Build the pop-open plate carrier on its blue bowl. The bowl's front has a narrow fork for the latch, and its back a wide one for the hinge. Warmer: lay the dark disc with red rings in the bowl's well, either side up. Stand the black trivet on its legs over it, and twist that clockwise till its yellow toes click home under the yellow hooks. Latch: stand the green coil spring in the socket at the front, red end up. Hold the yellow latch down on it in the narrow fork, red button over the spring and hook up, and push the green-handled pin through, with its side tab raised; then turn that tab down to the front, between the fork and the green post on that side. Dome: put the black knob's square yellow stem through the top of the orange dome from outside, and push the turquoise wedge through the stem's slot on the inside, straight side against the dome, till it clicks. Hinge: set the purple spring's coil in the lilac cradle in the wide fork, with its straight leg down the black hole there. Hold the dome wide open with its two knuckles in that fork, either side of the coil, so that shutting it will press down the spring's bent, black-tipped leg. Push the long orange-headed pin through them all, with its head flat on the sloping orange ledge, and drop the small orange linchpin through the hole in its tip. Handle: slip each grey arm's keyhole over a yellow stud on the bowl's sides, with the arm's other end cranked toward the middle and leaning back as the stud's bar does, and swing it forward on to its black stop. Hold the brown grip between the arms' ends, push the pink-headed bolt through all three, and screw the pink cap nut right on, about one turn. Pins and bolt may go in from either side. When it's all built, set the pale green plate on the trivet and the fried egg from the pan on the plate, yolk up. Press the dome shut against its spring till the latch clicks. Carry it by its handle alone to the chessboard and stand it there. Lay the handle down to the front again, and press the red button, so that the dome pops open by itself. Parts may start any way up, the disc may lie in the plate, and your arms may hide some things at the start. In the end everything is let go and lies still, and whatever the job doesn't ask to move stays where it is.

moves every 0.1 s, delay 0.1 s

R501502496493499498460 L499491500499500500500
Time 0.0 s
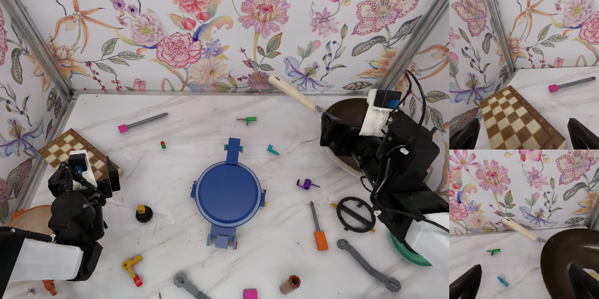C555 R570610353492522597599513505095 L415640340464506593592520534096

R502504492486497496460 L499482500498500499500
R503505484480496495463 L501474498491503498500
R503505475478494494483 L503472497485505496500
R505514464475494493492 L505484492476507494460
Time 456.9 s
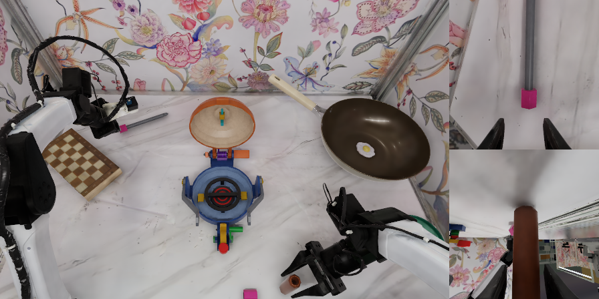C555 R538659272426560470538501407040 L417661387509585551545542421042

R501500501500500500494 L499511504499500501500
R500500501500500500492 L500508507
R500499501500500500495 L500507509
R500499501500500500493 L500507510
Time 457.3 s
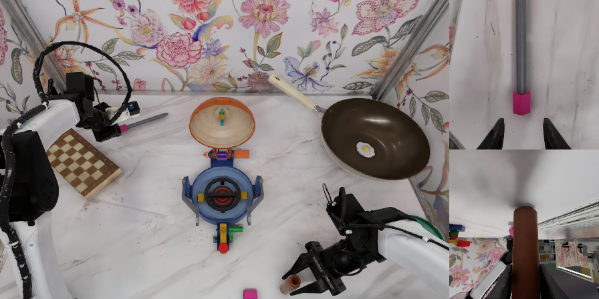C555 R538659272426560470538501407028 L417667387509587549544540420042

L500507510
R500499501500500500491 L500505510
R500499501500500500492 L500503511501499500500
R500499501500500500492 L499499510
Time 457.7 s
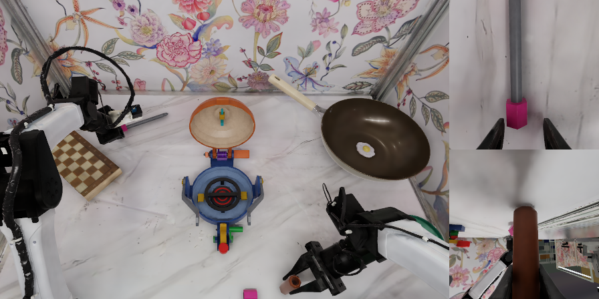C555 R538659272426560470538501408026 L418671388510587548543540419042

R500499501500500500474 L499498509
L500499506
L500501505501499500493
L500502506501499500493
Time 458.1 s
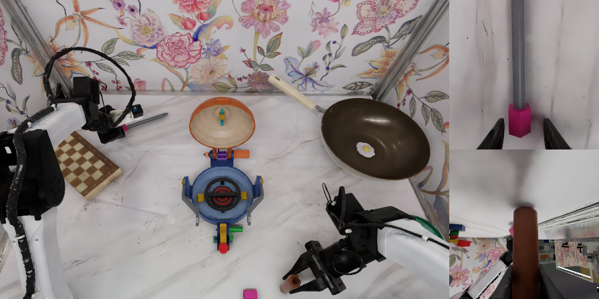C555 R538659273426560470538501408026 L418671390510587549543540419040

L500502506500499500492
L500502505
L500503504
L500503502
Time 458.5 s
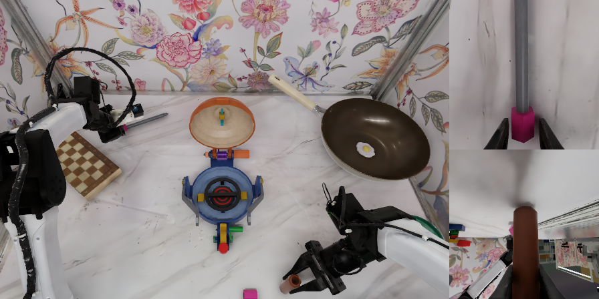C555 R538659272426560470538501408026 L418672391510587549543541420033

L500502502
L500503501
L500502502
L500502501
L500502500
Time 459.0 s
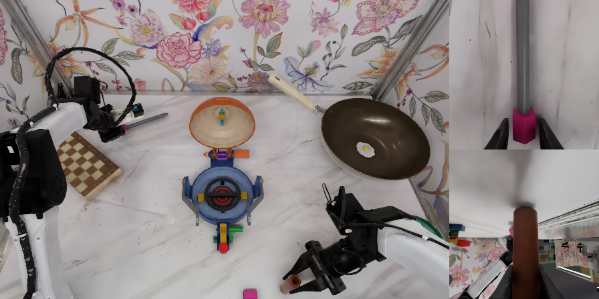C555 R538659272426560470538501408026 L418672391510586550543541420033

L500502498
L500502498
L500502498
L500502498
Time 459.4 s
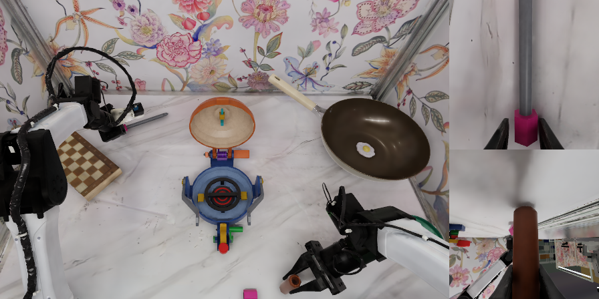C555 R538659272426560470538501408026 L418672392509586550544541420033

L500502498
L500502498
L500502498
L500502498
L500503498
L501503498
L501503498499500500467
L500503498499500500467
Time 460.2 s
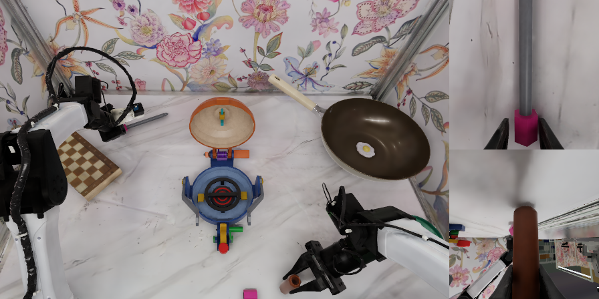C555 R538659272426560470538501408026 L418672391509587549544541420022

L500501499500500500478
L500501499500500500478
L500501499500500500478
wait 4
R499488501 L498491496
R497475503 L496481493
R494465506508503502490 L496467484498502499490
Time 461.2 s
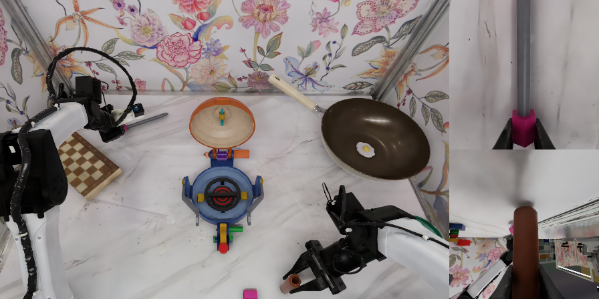C555 R537656274426560470538501408026 L418672391509587549544541420022

R492461505515505504490 L497454475497505498490
R491462504519508505490 L499443464496508498490
R489462507520509505490 L498434461499510497490
R486465513520510504490 L499432462502510497490
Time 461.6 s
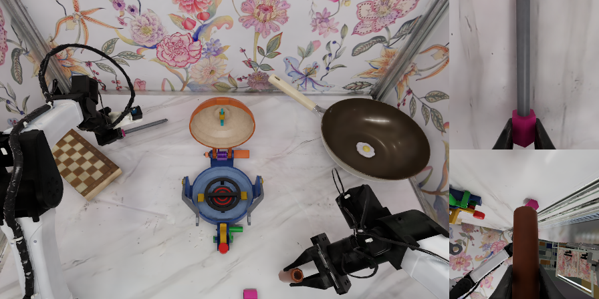C555 R535644274422561485534521408026 L418667381512591539541531414022

R485468518520510503490 L501436463503510496490
R487475520517510502490 L503448471504509496490
R492485520527498501490 L505455470503509496490
R496491518537485501490 L505458467503509496490
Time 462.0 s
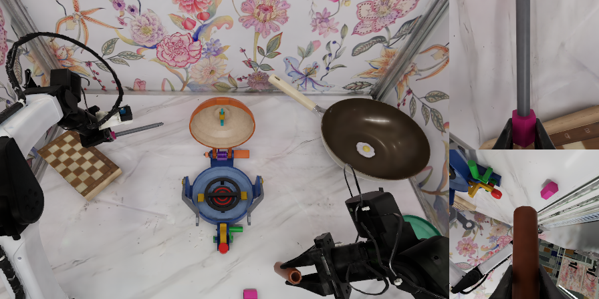C555 R532637274420560497530536411026 L418657371516592535536528411022

R497495516538481500490 L504460470504508496490
R497494513545474500490 L504457469505509496490
R497495512550469499490 L505457467505509496490
R497495512547472500490 L506461471505508496490
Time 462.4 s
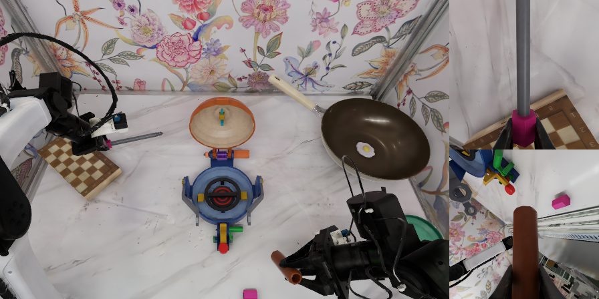C555 R531636276420560500547562437026 L419653358521593530530523407022

R497494511550469500490 L507463467504509496490
R497494511553466500490 L508465465504509496490
R497494511548470500490 L507468468504508496490
R497494511550468500490 L508468466504508496490
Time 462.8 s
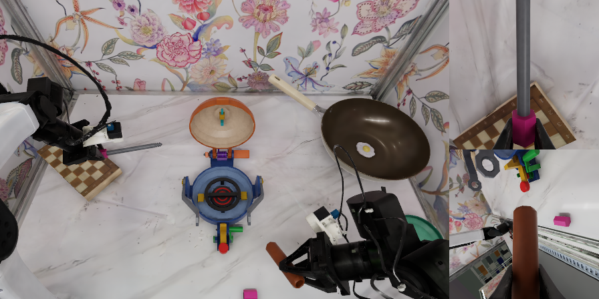C555 R531636277420560500559578482026 L421649346525594525525518405022

R497494511553466500490 L509469464504509495490
R497494511548470500490 L509472468504508495490
R497494510550469500490 L511473465504508495490
R497494510553467500490 L512474463504508495490
